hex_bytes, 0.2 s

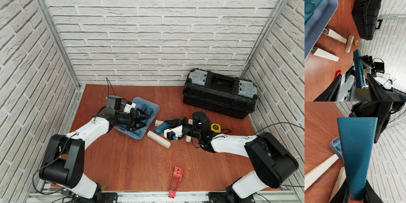R 83 724 458, -83 32 46, -2 -84 54, 25. L -24 694 459, 89 41 20, 38 -91 18, 56. Camera 877, 1 77 64, 100 -1 0

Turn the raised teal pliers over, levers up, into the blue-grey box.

7AF88A8866869A16CAFFF74B7CE7F371083B6D7638
